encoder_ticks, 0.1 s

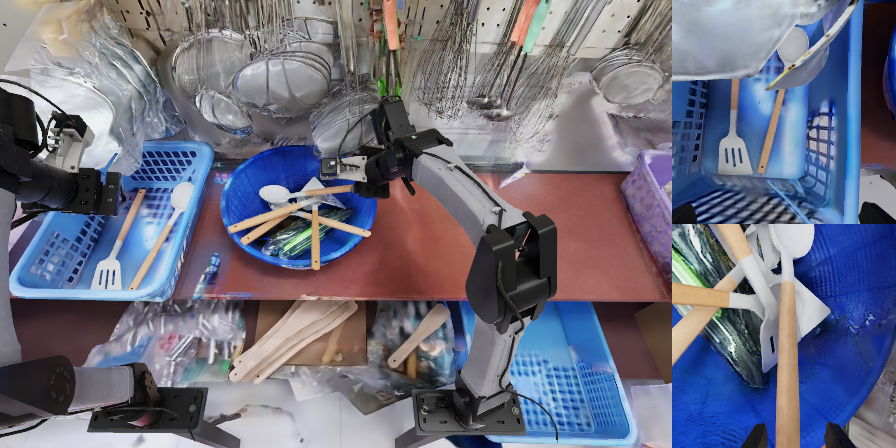R joints 22 108 98 -47 -13 -71, 430 -87 178, 39 43 -82, 90 3 44, 35. L joints 13 76 99 -84 6 12, 276 359 306, 48 2 -87, 0 -100 -3, 92. Camera -119 -38 825, 56 -1 -83, 1 -100 2
2303,3275,3159,1517,1895,1236,35,2193,2914,3179,1094,2112,2181,92

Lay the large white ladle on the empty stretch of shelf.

2312,3299,3154,1530,1917,1252,34,2193,2914,3179,1094,2112,2181,92
